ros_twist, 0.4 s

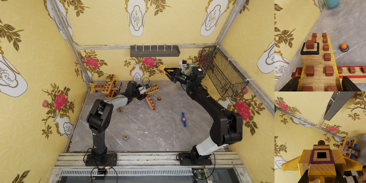R 448 -127 392, 59 81 4, 36 -22 -91, 30. L 469 5 167, 59 -66 -46, -80 -42 -42, 62. Camera -141 58 882, 65 1 -76, 0 -100 -2

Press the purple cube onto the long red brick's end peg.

right_twist: {linear: {x: 0.000, y: 0.000, z: 0.000}, angular: {x: 0.00, y: 0.00, z: 0.00}}
right_gripper: {position: 0.000}
left_twist: {linear: {x: -0.006, y: 0.008, z: -0.011}, angular: {x: 0.05, y: 0.05, z: -0.05}}
left_gripper: {position: 0.021}
